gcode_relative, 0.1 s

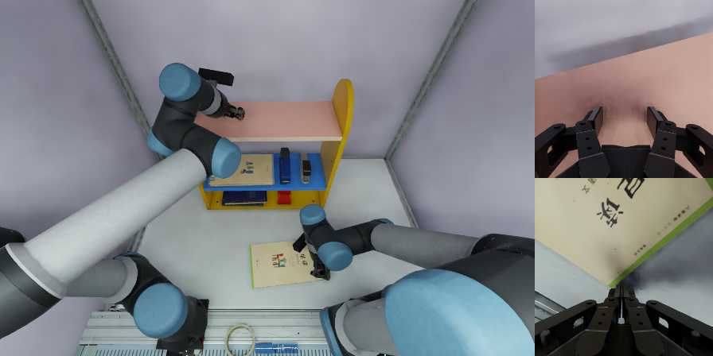R 147 -170 24, -32 -26 -91, 74 -67 -6, 1. L 519 153 438, 64 -23 -73, -34 -94 0, 50. Camera -133 32 898, 64 1 -77, 0 -100 -1

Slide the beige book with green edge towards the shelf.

T1 G91 G1 X-0.9 Y4.8 Z-0.4 A0.0 B0.2 C-0.8 S0.0
T2 G91 G1 X0.0 Y0.0 Z0.0 A0.0 B0.0 C0.0 S50.4
